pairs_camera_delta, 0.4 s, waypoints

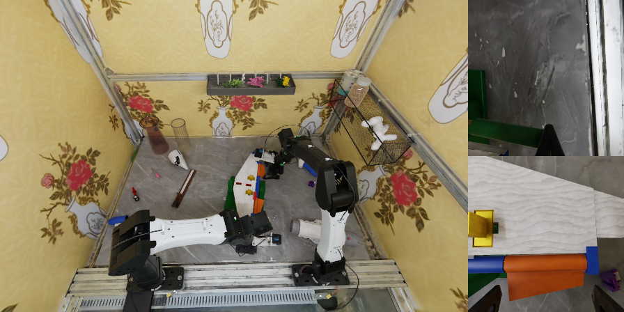R 155 66 913, -49 48 72, 19 -75 63, 87. L 66 316 713, 30 51 81, -11 86 -50, 0. Camera 849, 0 -64 -77

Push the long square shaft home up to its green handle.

R: position x=+14 y=-17 z=-25 rotation rx=+0.7 ry=-0.3 rz=-0.1 grip=+1 | L: position x=+2 y=-8 z=+9 rotation rx=-0.4 ry=+0.2 rz=+0.7
